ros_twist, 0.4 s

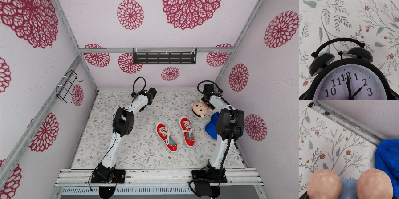R 492 -436 115, 39 -52 -76, -83 -55 -5, 74. L 508 139 75, 45 41 -79, 80 -57 16, 83. Camera -122 57 890, 64 0 -77, 0 -100 0

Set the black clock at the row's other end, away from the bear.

right_twist: {linear: {x: 0.084, y: 0.029, z: -0.002}, angular: {x: -0.04, y: 0.02, z: 0.36}}
right_gripper: {position: 0.034}
left_twist: {linear: {x: 0.043, y: 0.111, z: 0.001}, angular: {x: 0.02, y: 0.04, z: -0.08}}
left_gripper: {position: 0.042}
